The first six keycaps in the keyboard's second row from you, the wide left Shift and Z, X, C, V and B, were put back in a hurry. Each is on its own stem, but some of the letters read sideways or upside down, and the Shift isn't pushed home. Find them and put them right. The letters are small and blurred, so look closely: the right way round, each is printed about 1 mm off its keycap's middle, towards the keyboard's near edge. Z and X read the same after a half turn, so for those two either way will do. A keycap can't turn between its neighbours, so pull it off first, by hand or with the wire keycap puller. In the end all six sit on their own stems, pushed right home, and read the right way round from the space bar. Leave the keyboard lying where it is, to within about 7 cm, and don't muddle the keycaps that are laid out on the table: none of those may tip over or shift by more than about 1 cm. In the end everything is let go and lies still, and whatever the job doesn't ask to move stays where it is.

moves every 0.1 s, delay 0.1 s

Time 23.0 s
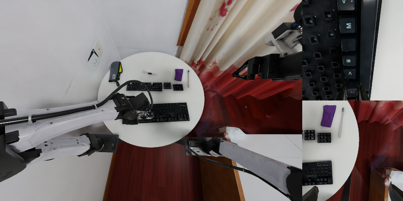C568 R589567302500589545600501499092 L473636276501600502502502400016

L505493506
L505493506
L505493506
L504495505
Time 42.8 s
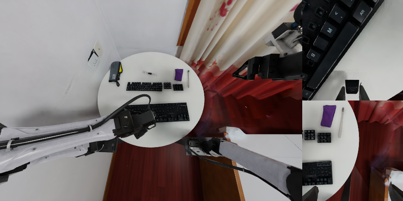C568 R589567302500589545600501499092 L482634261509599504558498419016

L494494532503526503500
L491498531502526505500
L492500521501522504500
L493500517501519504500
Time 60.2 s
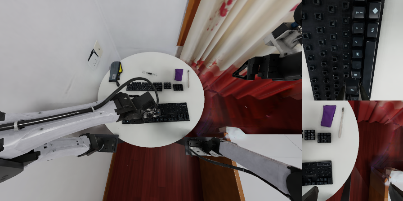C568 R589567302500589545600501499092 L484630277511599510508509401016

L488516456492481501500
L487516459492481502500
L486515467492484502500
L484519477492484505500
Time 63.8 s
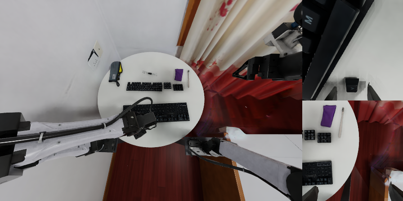C568 R589567302500589545600501499092 L478641260499600500553501415038

hold
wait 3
L501500502
L502500504
L502499504
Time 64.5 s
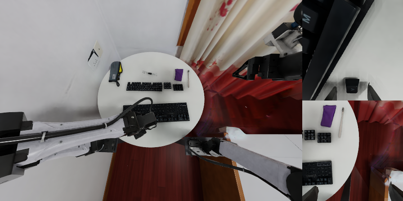C568 R589567302500589545600501499092 L478641260499600500553501415038

L503498504
L503497504
L504497504
L504497504
L504497503
L504497503
L504498503
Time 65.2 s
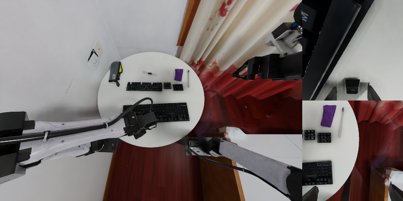C568 R589567302500589545600501499092 L478642260498600500553501415038

L503498503
L501499502
hold
hold
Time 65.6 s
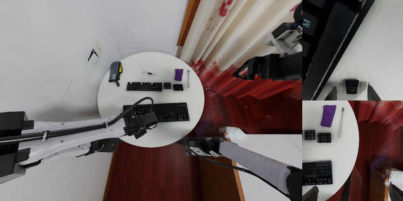C568 R589567302500589545600501499092 L479641260499600500553501415038

hold
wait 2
L500500500500500499472
L500500500500500499472
L499500500500500500486
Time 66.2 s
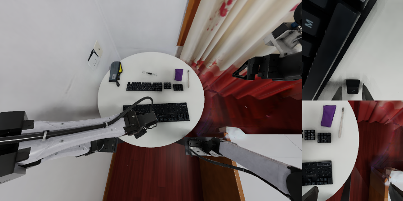C568 R589567302500589545600501499092 L479641260499600500553501415020

L499500499499500500494
L499500499499500500494
L500500499500500500494
L500500500500500500504
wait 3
L503494501501500497500
L505488502502500494500
L508480503504505491500
L509475503505510489500
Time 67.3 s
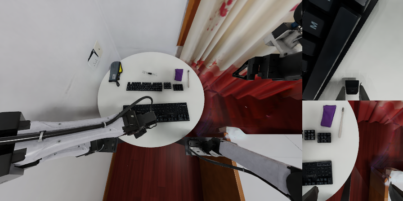C568 R589567302500589545600501499092 L479639261501600501553500415016

L507478503505514491500
L505482502505516493500
L500490511503517498500
L496495521503518502500
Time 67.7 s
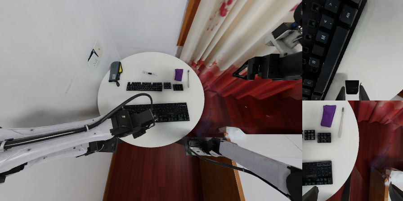C568 R589567302500589545600501499092 L482633262511599505542500409016

L495497529502518504500
L498498530502519504500
L499500521501516503500
L499501517501514502500
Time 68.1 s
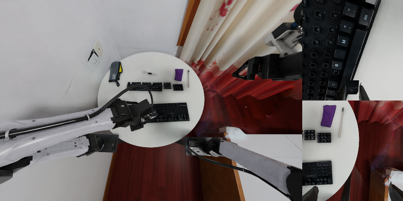C568 R589567302500589545600501499092 L479632272508600505527503404016

L500500515500513502500
L500500515500511502500
L501500513500510502500
L501500511500508502500
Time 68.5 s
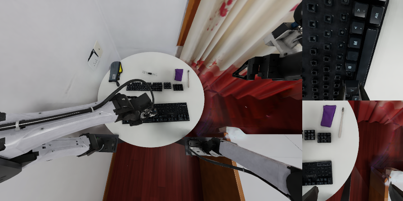C568 R589567302500589545600501499092 L479632276506600505517503402016

L500503506500510502500
L500506503499513503500
L500506501499511503500
L500506501499507503500
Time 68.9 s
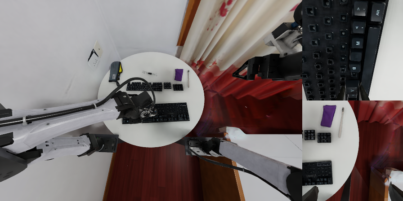C568 R589567302500589545600501499092 L478633277504600503507503400016

L500505501499504502500
L501503501
L501502502
L502501502
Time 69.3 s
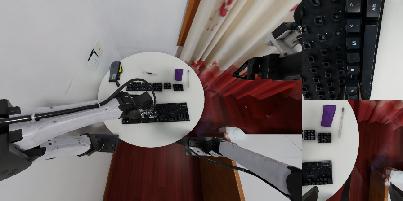C568 R589567302500589545600501499092 L478634277503600502504502400016

L502501502
L502501502
L502501502
hold
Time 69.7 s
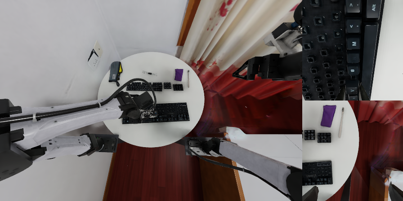C568 R589567302500589545600501499092 L478634277503600502503502400016

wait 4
L499501500
L499503500499500501500
L498504499
L498505499499500502500
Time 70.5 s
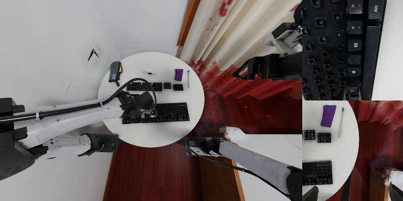C568 R589567302500589545600501499092 L478635278502600502503501400016

L499505499
L498505498499500502500
L498505498
L498505498499500502500
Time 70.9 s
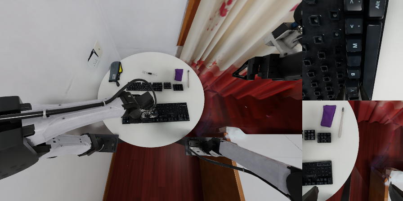C568 R589567302500589545600501499092 L478637277500600500503500400016

L498505498
L499506499499500502500
L499504499
L499504499
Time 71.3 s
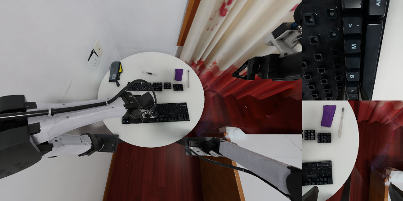C568 R589567302500589545600501499092 L477638277499600499503499400016

L500502499
L500502499
hold
hold
L499501500500500501514
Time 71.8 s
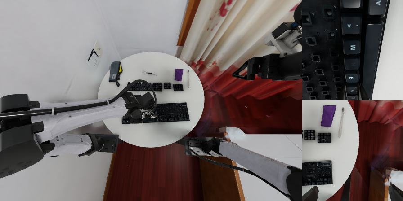C568 R589567302500589545600501499092 L477638277498600499503499400016

L499501500
L499501499500500500496
L500502496498500500490
L500502497499500500495
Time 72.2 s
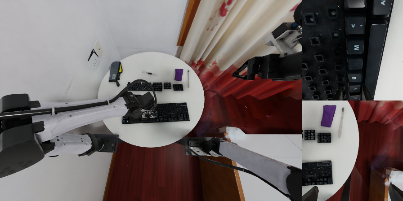C568 R589567302500589545600501499092 L477638277498600499503499400021

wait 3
L501495501502500498500
L503489502503500496500
L504484504504500494500
L506478505506500492500
L506480504505500493500
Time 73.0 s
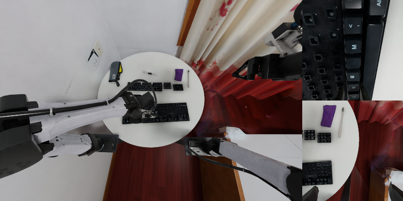C568 R589567302500589545600501499092 L478637277500600500503500400019

L503485502504500495500
L508492501502500497511
L513493500501500498511
L516494501501499498506
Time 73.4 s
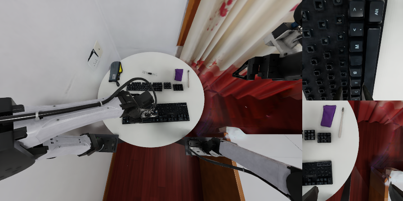C568 R589567302500589545600501499092 L479634278503600502503502400029

L518494501
L513494501
L509496501501499499500
L507499501500499500500
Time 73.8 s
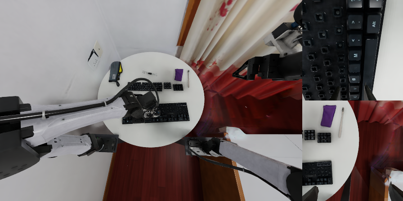C568 R589567302500589545600501499092 L482635278503600502504502400029

L506500501
L506500501500500501500
L506499501
L506498501500500500500
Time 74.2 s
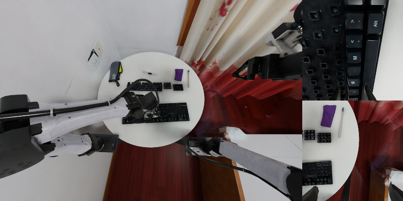C568 R589567302500589545600501499092 L482636277501600500504500400029

L505497501
L506496501
L506495501
L506495501
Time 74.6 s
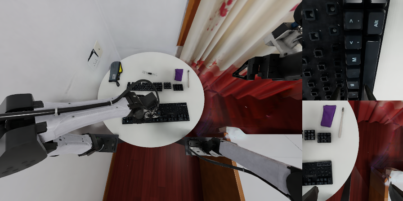C568 R589567302500589545600501499092 L481637277500600500504500400029

L506495501
L506495501
L505496501
L503497501
L501498500
hold
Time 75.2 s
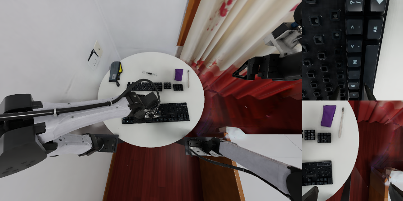C568 R589567302500589545600501499092 L483636277501600501504501400029

hold
hold
hold
L499501500500500501489
L499502500500500501489
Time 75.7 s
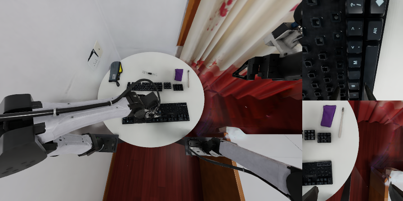C568 R589567302500589545600501499092 L483636277501600501504501400027

L499504500500500501494
L498505500
L497506499499500502500
L496507498498500503500
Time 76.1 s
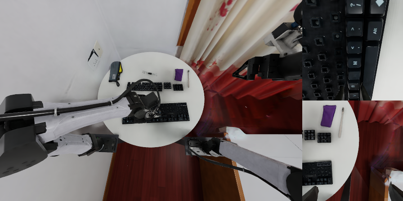C568 R589567302500589545600501499092 L483636277501600501504500400019

L496506498
L497504499
L499502500
hold
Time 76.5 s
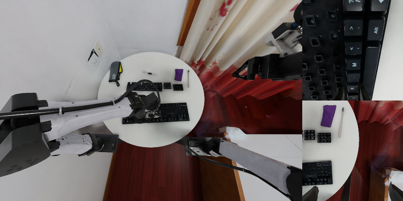C568 R589567302500589545600501499092 L483638277500600500504500400019

L499502500
hold
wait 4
L499501500500500500495
L499503500500500501495
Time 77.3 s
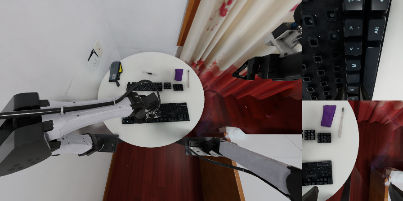C568 R589567302500589545600501499092 L483638277499600499504499400018

L498502500500500501494
L498501500500500501495
L498501500500500501495
L498502501500500501505
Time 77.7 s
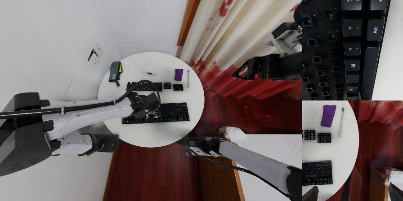C568 R589567302500589545600501499092 L483638277499600499504499400015

L501494502502500498500
L503486504504500495500
L504481504505500494500
L505477505506500492500
L506477505506500492500
L504482504505500494500
L502488503503500496500
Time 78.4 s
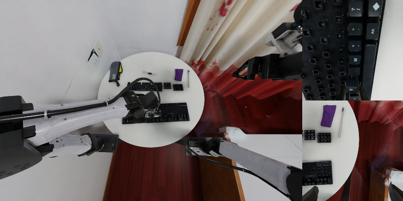C568 R589567302500589545600501499092 L484634278504600502504502400015

L502490502503500496500
L502490502504524497500
L502491502506547499500
L503493490506548498500
